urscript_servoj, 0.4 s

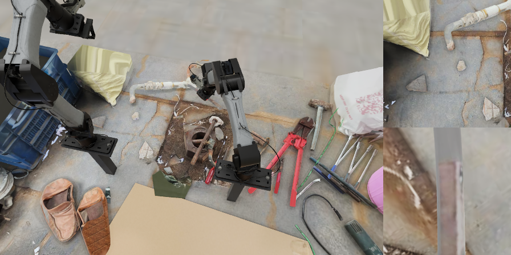R joints 25 159 102 -10 -3 -35, 488 -76 128, 33 21 -92, 84 -51 18, 17. L joints 12 78 98 -83 5 12, 280 355 617, 46 1 -89, -1 -100 -2, 92. Camera -349 -194 1192, 50 11 -86, 22 -98 0
servoj([0.4313, 2.7789, 1.7733, -0.1683, -0.0558, -0.6124]) # right
rq_move(207) # right
servoj([0.2109, 1.3578, 1.7133, -1.4570, 0.0891, 0.2065]) # left
rq_move(0) # left

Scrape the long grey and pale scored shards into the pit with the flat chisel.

servoj([0.3028, 2.8355, 1.8114, -0.0857, -0.0211, -0.7002]) # right
rq_move(255) # right
